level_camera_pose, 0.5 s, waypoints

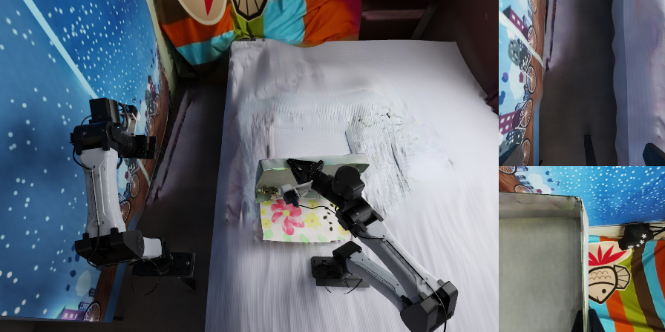R 126 679 437, -71 9 70, -1 -99 12, 5. L -337 671 479, 2 87 49, 100 0 -3, 95. Camera 981, 0 85 53, 100 0 0
R532670359429509570499401512005 L416668370502587549600500497095

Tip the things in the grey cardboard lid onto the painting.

R535668348434487574501401483000
